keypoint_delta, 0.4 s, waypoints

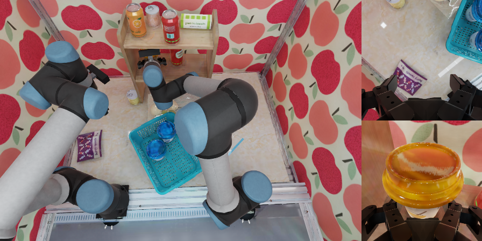R -158 718 733, -15 52 84, 98 0 17, 64. L -350 668 419, -2 100 -2, 78 1 -63, 85. Camera 967, -1 88 47, 100 1 0

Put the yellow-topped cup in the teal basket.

R489476442539499518532500489
